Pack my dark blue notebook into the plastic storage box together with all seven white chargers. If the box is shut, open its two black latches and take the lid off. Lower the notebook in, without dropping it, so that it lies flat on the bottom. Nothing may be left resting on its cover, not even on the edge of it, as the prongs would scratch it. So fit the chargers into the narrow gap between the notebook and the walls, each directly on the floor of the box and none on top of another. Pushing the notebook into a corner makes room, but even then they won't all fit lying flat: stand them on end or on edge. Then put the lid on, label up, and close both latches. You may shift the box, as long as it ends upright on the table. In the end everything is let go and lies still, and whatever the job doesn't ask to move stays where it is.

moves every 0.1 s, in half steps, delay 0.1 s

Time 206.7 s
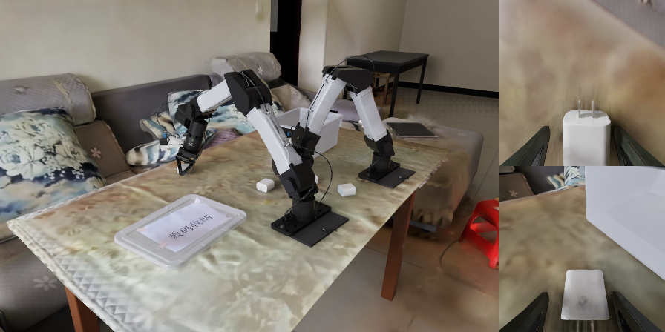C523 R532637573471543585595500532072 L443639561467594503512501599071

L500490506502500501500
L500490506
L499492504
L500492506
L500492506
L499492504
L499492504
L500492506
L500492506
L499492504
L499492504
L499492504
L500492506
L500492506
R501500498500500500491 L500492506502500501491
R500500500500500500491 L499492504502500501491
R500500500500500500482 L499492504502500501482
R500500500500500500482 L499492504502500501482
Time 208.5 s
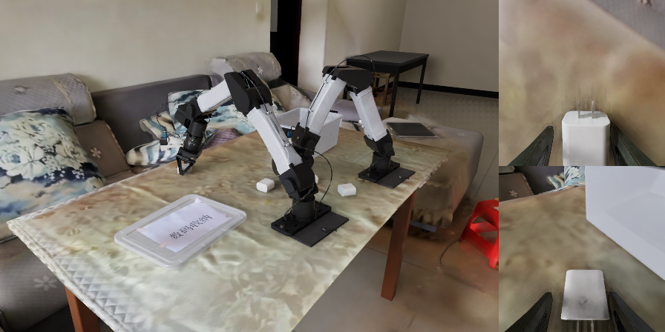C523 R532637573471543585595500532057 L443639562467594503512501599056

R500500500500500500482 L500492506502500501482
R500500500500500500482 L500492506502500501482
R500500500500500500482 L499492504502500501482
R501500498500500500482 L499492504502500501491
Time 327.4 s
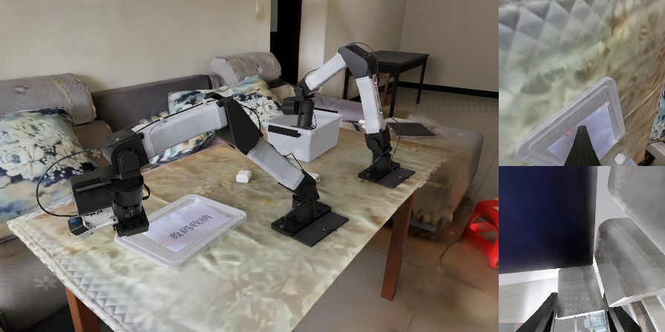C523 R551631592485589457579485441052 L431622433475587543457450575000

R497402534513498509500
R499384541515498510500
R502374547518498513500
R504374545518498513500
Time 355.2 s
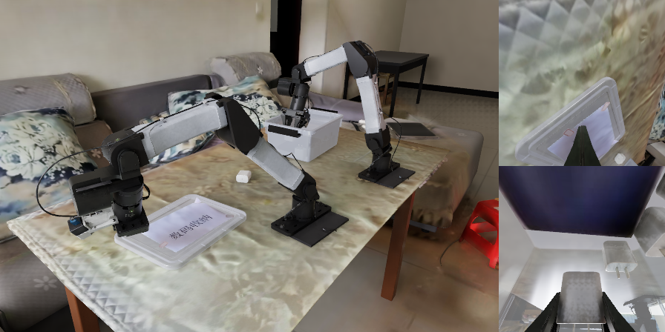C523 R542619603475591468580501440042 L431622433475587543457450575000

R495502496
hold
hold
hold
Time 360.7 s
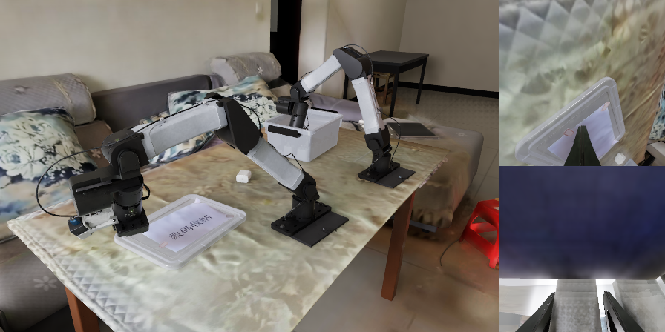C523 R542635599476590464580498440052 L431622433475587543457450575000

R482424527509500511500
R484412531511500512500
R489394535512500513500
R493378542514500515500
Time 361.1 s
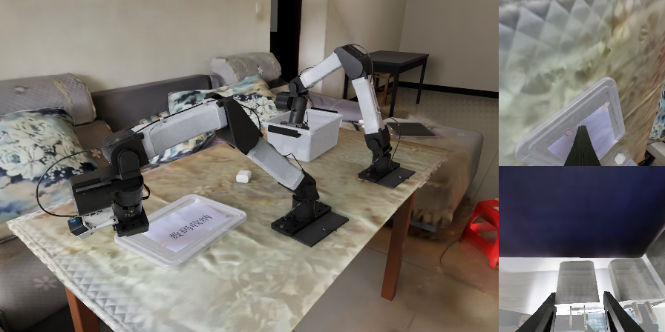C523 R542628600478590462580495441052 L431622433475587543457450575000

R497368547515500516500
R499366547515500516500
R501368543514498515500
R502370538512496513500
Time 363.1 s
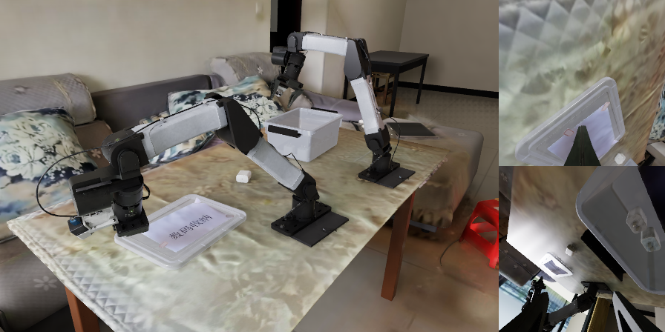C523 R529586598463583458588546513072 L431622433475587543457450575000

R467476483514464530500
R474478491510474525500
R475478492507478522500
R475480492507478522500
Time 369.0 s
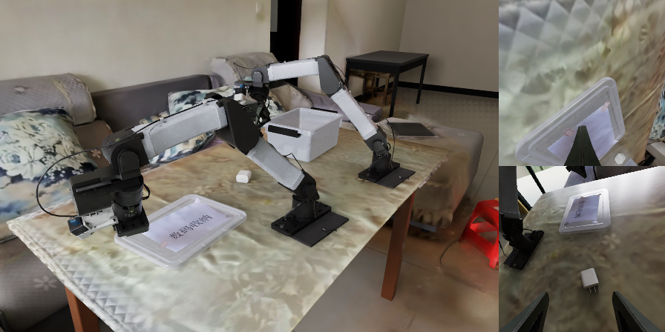C523 R500601558473550418412522543072 L431622433475587543457450575000

R497576463497470537500
R502584467497474531500
R505582473495480525500
R506568481495486515500
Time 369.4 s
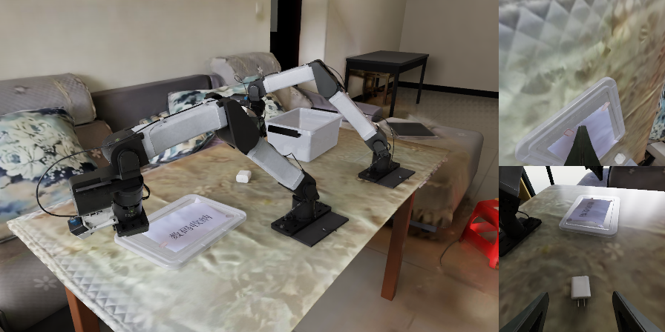C523 R498612553475546415404502529072 L431622433475587543457450575000

R509560487495492506500
R508552488496494502500
R509544489494498498500
R509544489494498495500
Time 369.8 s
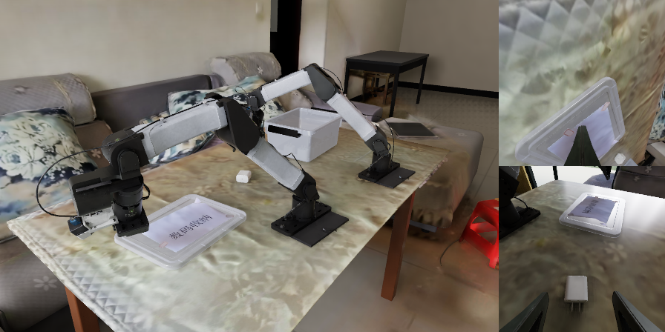C523 R497618552476544414403496525072 L431622433475587543457450575000

R512542489495500493500
R510540488495500493500
R512536489495500490500
R511534491493502489500
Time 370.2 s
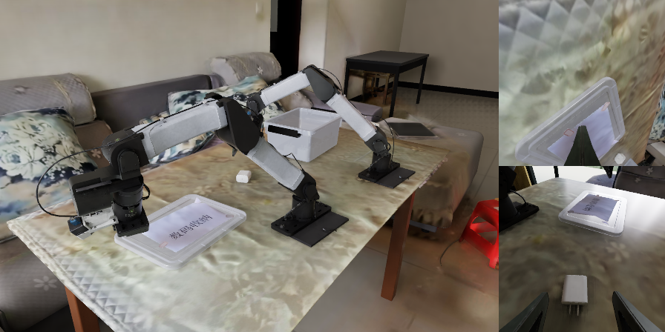C523 R497621551476544413403494524072 L431622433475587543457450575000

R511538491493502489500
R512538492495502488500
R513534490493502486500
R512530492495502488500
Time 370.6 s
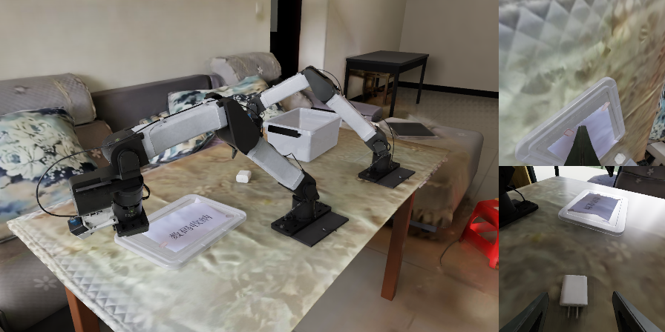C523 R496623550476544413403493523072 L431622433475587543457450575000

R512526495495504488500
R512524495495504488500
R514522496495504485500
R514518496496502486500
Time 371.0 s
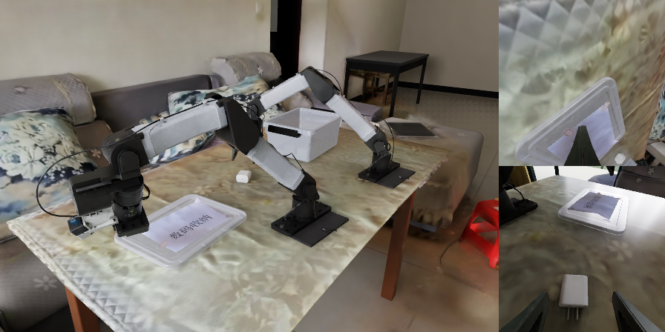C523 R496624550476544413403493524072 L431622433475587543457450575000

R514518496495502488500
R510518498496502489500
R511518496496502489500
R510518498496502489500
R510518498496502489500
R510518498496502489500
R510516498495502490500
R510516498495502490500
R510514498495502490500
R508514497495502490500
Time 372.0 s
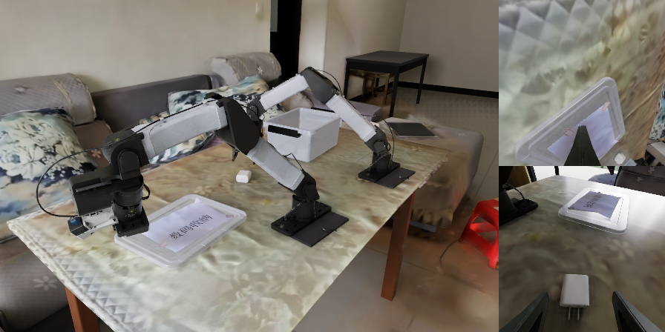C523 R497625550476544413403494524072 L431622433475587543457450575000

R508514497495502490500
R510512498497502492500
R508512497497502492500
R508510497497502492500
R510510498497502492500
R510512498497502492500
R508510497497502492500
R510510498497502492500
R508510497497502492500
R508510497497502492500
R510510498497502492500
R511514496496504489500
R513516498495504488500
R514514496495504488500
R511512496495504490500
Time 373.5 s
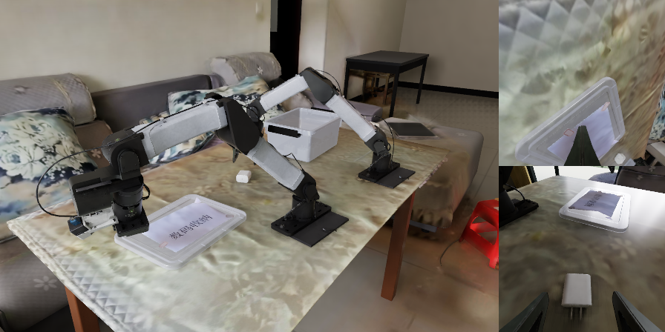C523 R497625550477544413403496524072 L431622433475587543457450575000

R508508497497502492500
R504502498497502495500
R504502498
hold
R504502498
R504502498
R504502498
R504502498
R504502498
R504502498
R504502498
R504502498
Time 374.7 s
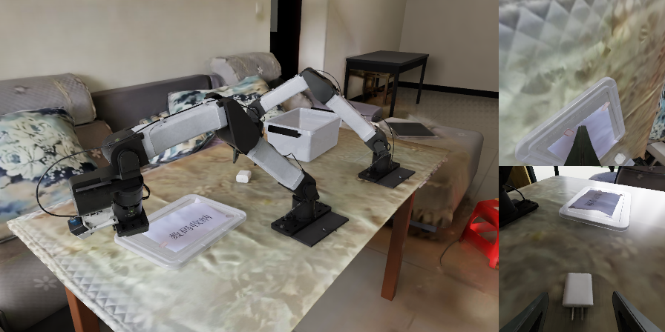C523 R497626549477543413403497525072 L431622433475587543457450575000

R506502500
R506502500
R503502500
hold
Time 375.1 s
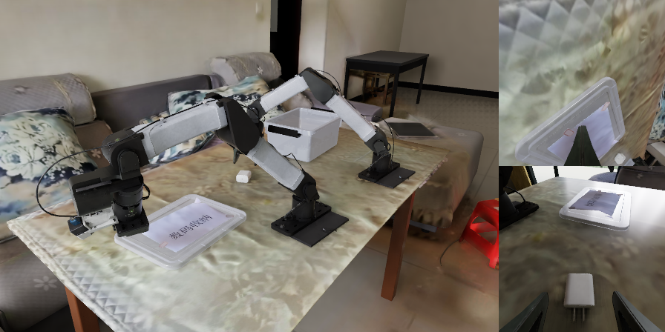C523 R498626549477543413403499525072 L431622433475587543457450575000

hold
R503504497
R502508494
R503520490
R503526484500502500500
R503530484
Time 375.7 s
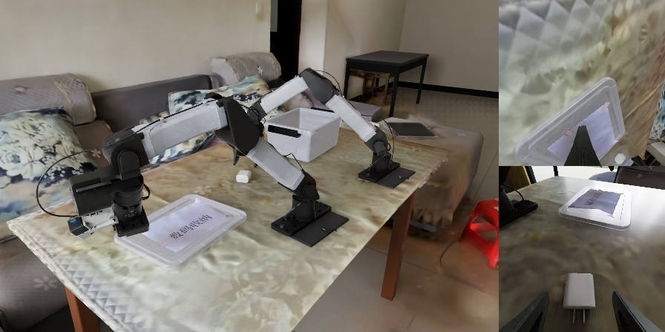C523 R497629548476543413403497525072 L431622433475587543457450575000

R505526485
R502518491
R502518494
R502520494
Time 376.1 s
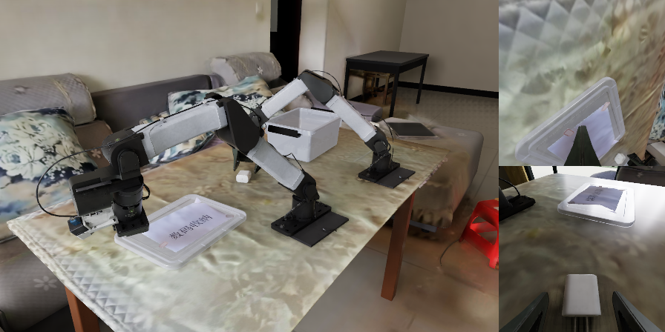C523 R498632546476542413403498526072 L431622433475587543457450575000

R501522493
R502524494
R502526494
R504526495
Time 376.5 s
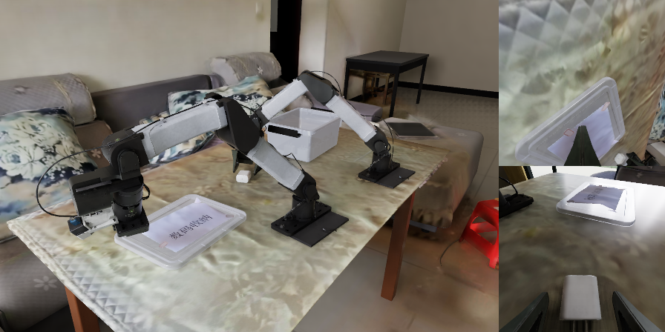C523 R497634545475542413404497526072 L431622433475587543457450575000

R504522495
R503518497
R504514498
R503514500
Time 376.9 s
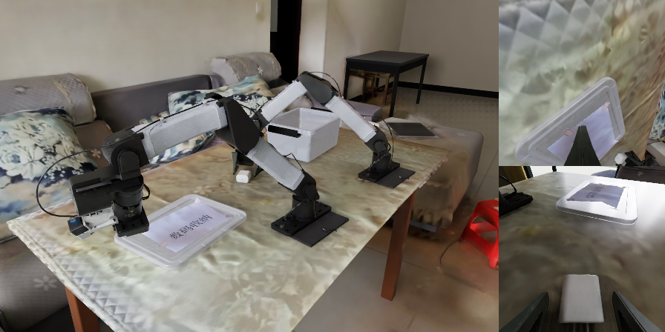C523 R497635545476542413404498526072 L431622433475587543457450575000

R503512500
R503512500
R503512500
R503512500
R503512500
R503512500
R503508500
R500504500
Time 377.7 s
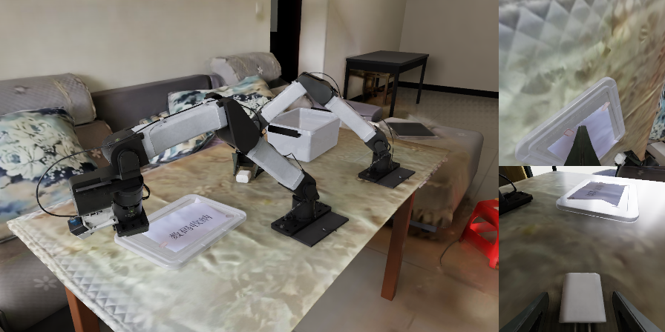C523 R498636545476542413403499526072 L431622433475587543457450575000

hold
hold
R500502500503500500491
R500502500501500498491
R500502500501500498482
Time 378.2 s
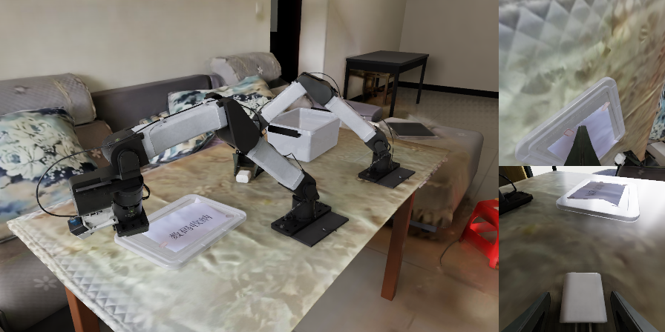C523 R498636545476542413403499526064 L431622433475587543457450575000

R499502502502500501482
R499502502502500501482
R500502500502500501482
R500502500501500498482
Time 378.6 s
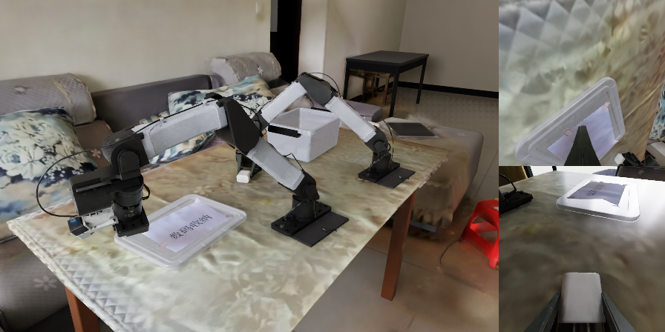C523 R498636545476542413403499526042 L431622433475587543457450575000

R500502500501500498482
R500502500501500498491
R502502501501500498491
R500502500501500498491
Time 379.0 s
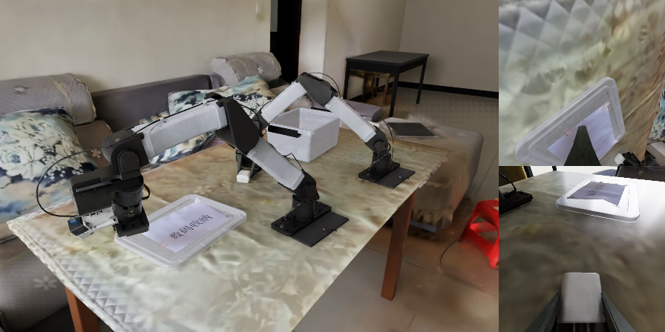C523 R498636545476542413403499526042 L431622433475587543457450575000

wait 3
R499492502
R497482500502500501490
R495454503503500505490
R492426503503500508490
R510410506503500508490
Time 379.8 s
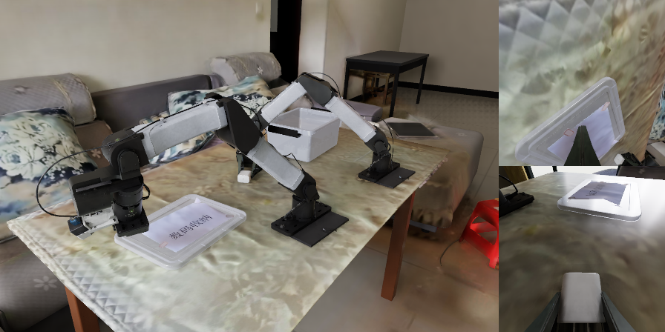C523 R499636544478542412404504526042 L431622433475587543457450575000

R529392509505500512490
R534368516507502514490
R536360523507506511490
R515360534506514502490
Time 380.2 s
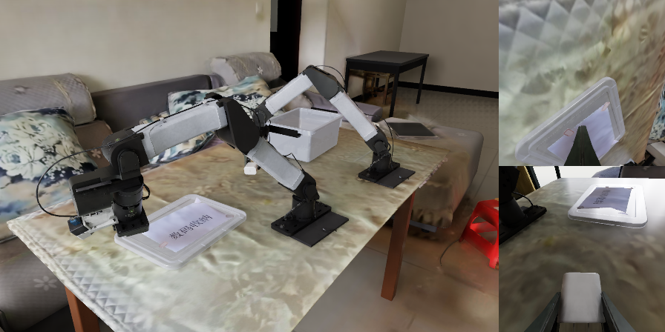C523 R505623543480543412404508526042 L431622433475587543457450575000

R501364545505522491490
R490382552504528483490
R484390552506532481490
R490398552504534477490
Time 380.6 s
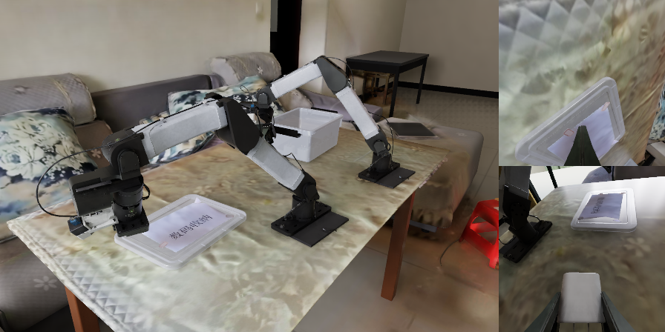C523 R507611549477546414409522536042 L431622433475587543457450575000

R493402552504536474490
R494408553504536474490
R496410551504538474490
R498414551504538474490
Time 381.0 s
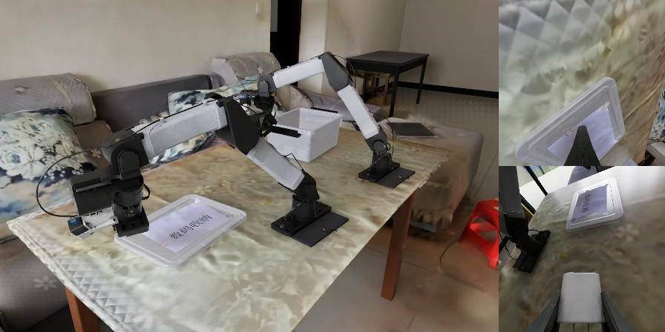C523 R506605555474551418424541550042 L431622433475587543457450575000

R500414550504538474490
R500416552502538476490
R503418552504540477490
R504420554504540477490
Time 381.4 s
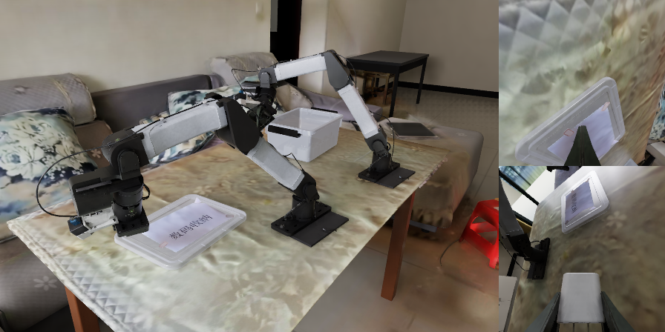C523 R507600561471556422444556561042 L431622433475587543457450575000

R507420551502542476490
R507422551503542479490
R510424550503542479490
R511424549503542479490
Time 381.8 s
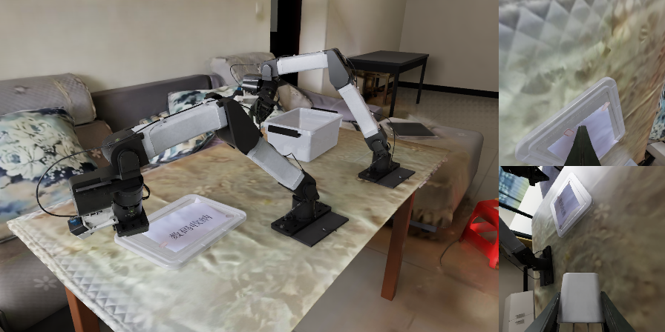C523 R508597567469560427470567568042 L431622433475587543457450575000

R512424550503542479490
R514424549503542479490
R512426550501544480490
R515430550503544481490
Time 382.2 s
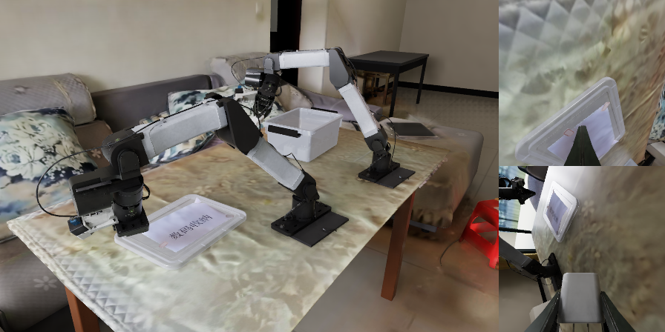C523 R509593573467565431497572569042 L431622433475587543457450575000

R518434550503546479490
R519432548501546480490
R519430548503546481490
R522430548503546481490
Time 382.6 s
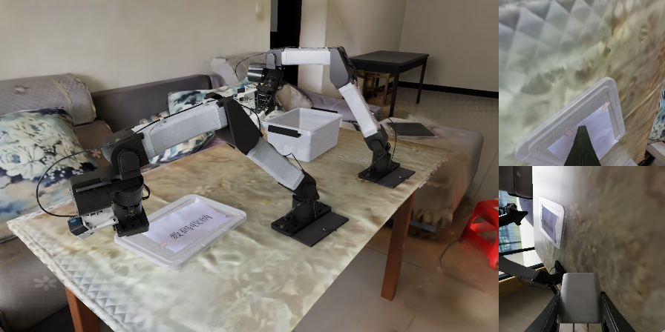C523 R511592579465569436526573564042 L431622433475587543457450575000

R522430548504546483490
R522434548503546484490
R524434546503546484490
R526436546503548484490
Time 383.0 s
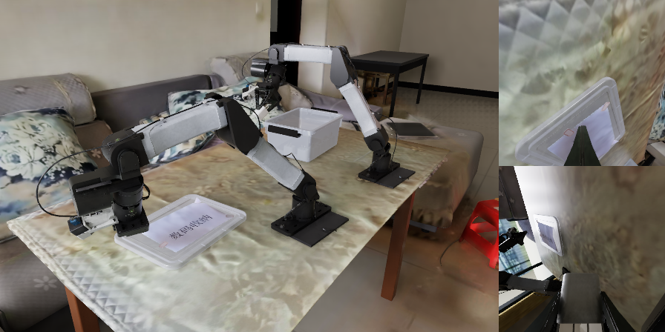C523 R513590584464572441551568553042 L431622433475587543457450575000

R526436546503548484490
R523440535506536492490
R521442534507532495490
R522442529507530495490
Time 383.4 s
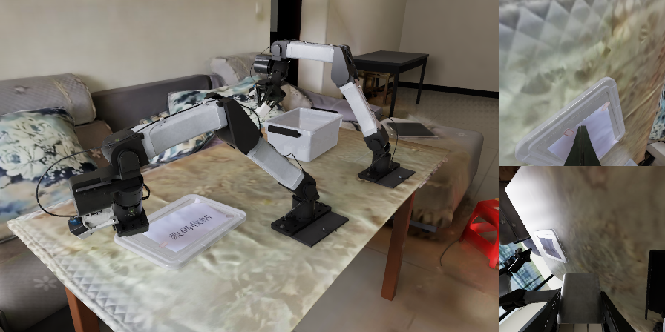C523 R515589589463575446568562539042 L431622433475587543457450575000

R522442532508530497490
R518442528510524501490
R520442525512522502490
R520442525510522503490
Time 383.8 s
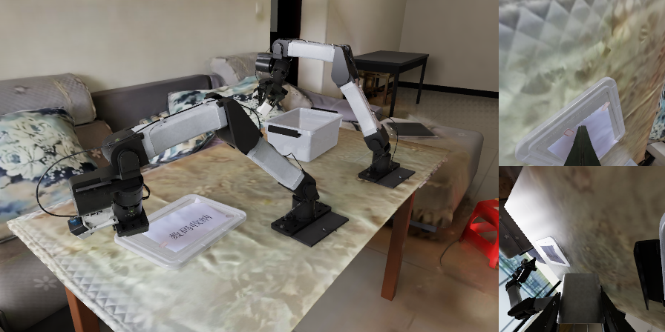C523 R516588591463577448577557530042 L431622433475587543457450575000

R523444528510524501490
R525444529508526499490
R520446523509520502490
R516446519512512508490
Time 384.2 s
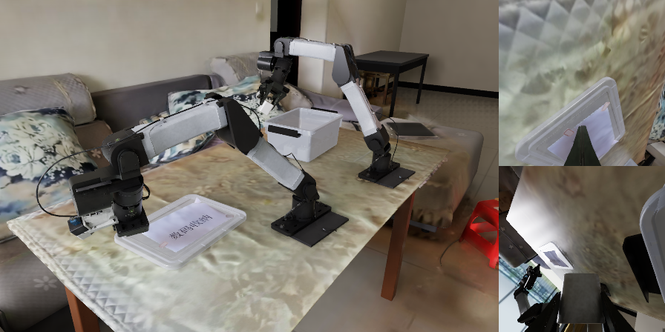C523 R518588594463578450583552520042 L431622433475587543457450575000

R514446515514508512490
R512446513514504512490
R517446511514504512490
R512446513515504513490
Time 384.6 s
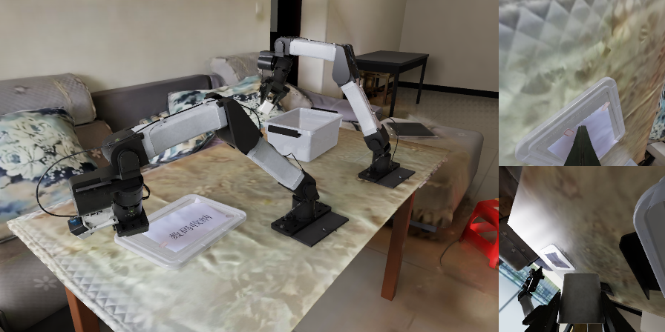C523 R518588594463579451584552518042 L431622433475587543457450575000

R512448513514504512490
R514448512514502512490
R514448512515502513490
R512450513515502513490
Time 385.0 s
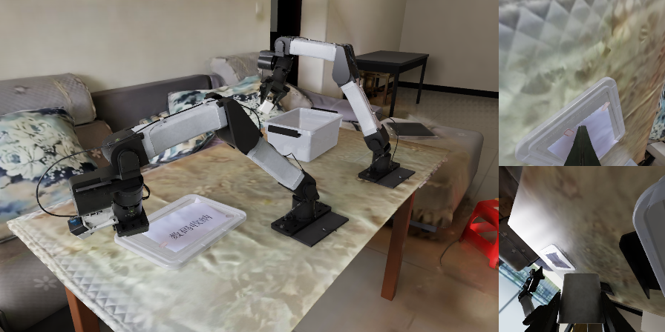C523 R518587594462579451584551518042 L431622433475587543457450575000

R514450512514502512490
R514450512514502512490
R512450513514502512490
R512450513515502513490
R512450513515502513490
R512452513514502512490
R514452512514502512490
R512452513514502512490
R514452512514502512490
R512452513514502512490
R500500500500500500490
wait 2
R505496504
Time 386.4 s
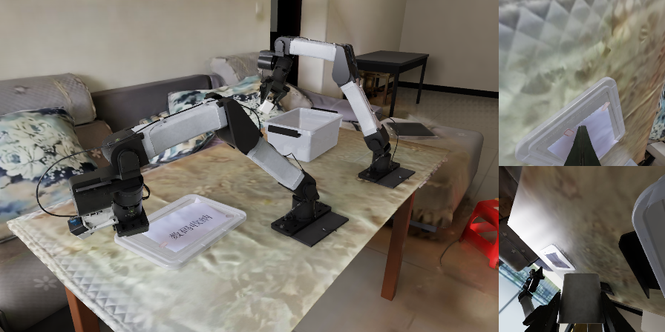C523 R518588594463579451584551518042 L431622433475587543457450575000

R505494504
R505494504
R512470505506502508490
R528426508519502521490
R537404506523502528490
R533406504523502528490
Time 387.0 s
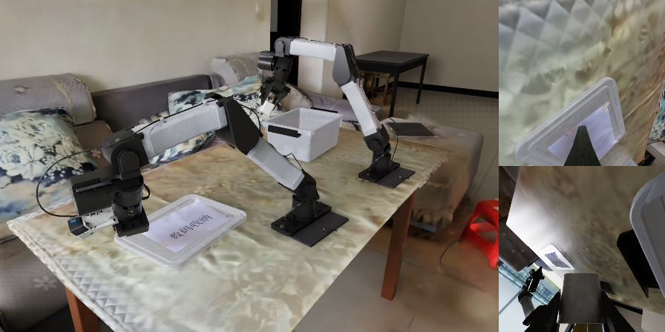C523 R520585593461579452583552518042 L431622433475587543457450575000

R523428507519502521490
R513464506514500512490
R508482509510500506490
R508484509510500506490
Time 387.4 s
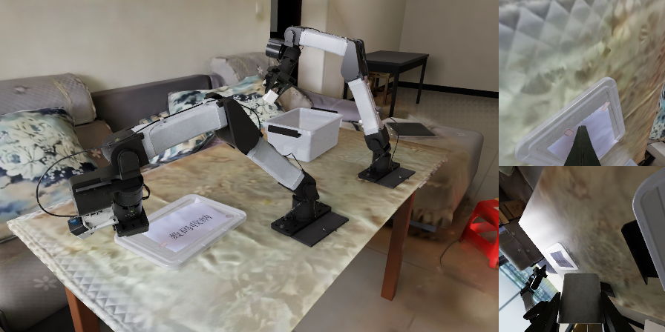C523 R522578593455578456580557520042 L431622433475587543457450575000

R508482509510500506490
R508482509510500506490
R508482509510500506490
R508482509510500506490
R508482509510500506490
R508482506510500506490
R507482504508498506490
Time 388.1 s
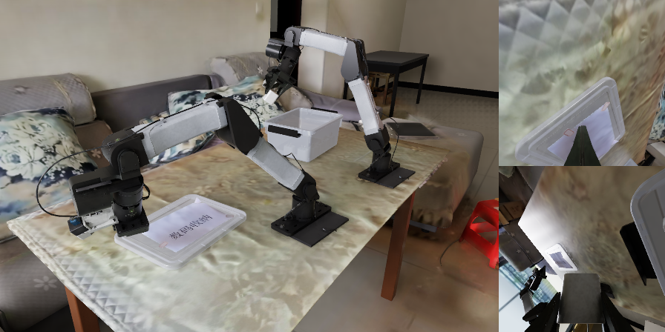C523 R522578594455579458580557521042 L431622433475587543457450575000

R507484501506498505490
R504488501
R503490500
R503490500
